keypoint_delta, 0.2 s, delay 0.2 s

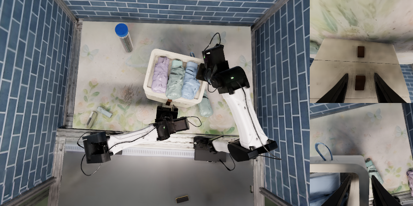R 226 670 219, 8 91 41, 97 3 -24, 44. L 63 803 74, 11 76 64, -99 4 12, 56. Camera 926, -1 99 11, 100 1 0

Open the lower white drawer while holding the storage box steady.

R502497494502498503493499505 L499495511499501500508498498
